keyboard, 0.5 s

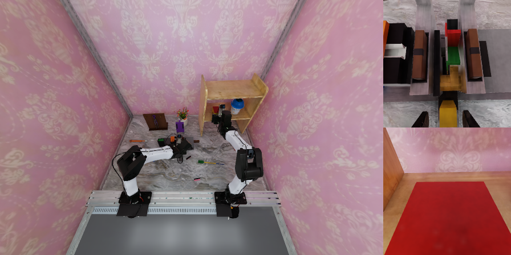R 208 647 636, -5 34 94, 100 1 5, 76. L -88 833 448, -4 77 64, 100 2 4, 38. Camera 898, 0 79 62, 100 0 0

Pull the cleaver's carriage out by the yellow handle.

R> a1 w1 x11
